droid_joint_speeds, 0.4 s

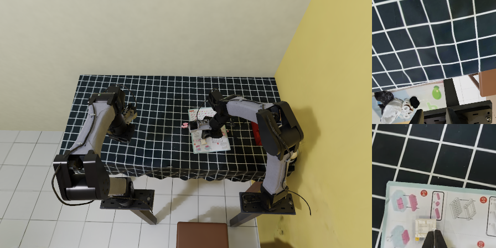R joints 30 111 72 -45 -26 -72, 279 -32 33, -14 43 -89, 97 23 -4, 3. L joints 3 74 63 -78 1 18, 201 293 137, -1 0 -100, -25 -97 0, 25. Camera -174 30 879, 52 2 -85, 3 -100 -1

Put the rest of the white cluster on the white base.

[-0.01, 0.01, 0.00, -0.02, -0.02, 0.00, 0.99, 0.00, 0.00, 0.00, 0.00, 0.00, 0.00, 0.72]
